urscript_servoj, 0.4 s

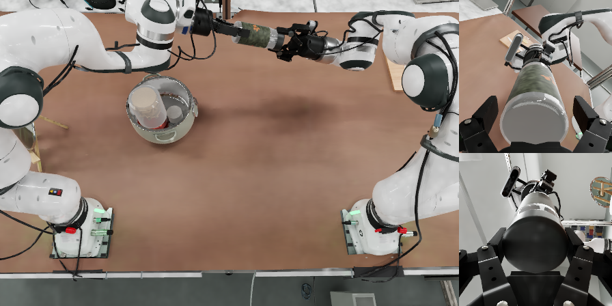R joints 6 23 4 -121 106 79 -47, 512 -150 361, -7 94 34, -15 33 -93, 66. L joints -8 15 -37 -106 -85 145 73, 507 -52 400, 8 -94 -34, -78 -27 57, 88. Camera -223 -5 1148, 39 0 -92, 0 -100 0
servoj([0.1046, 0.3942, 0.0730, -2.1205, 1.8519, 1.3731, -0.8151]) # right
rq_move(62) # right
servoj([-0.1375, 0.2655, -0.6505, -1.8519, -1.4823, 2.5373, 1.2740]) # left
rq_move(1) # left

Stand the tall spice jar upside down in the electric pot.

rq_move(179) # right
servoj([-0.1349, 0.2598, -0.6501, -1.8592, -1.4835, 2.5329, 1.2760]) # left
rq_move(12) # left
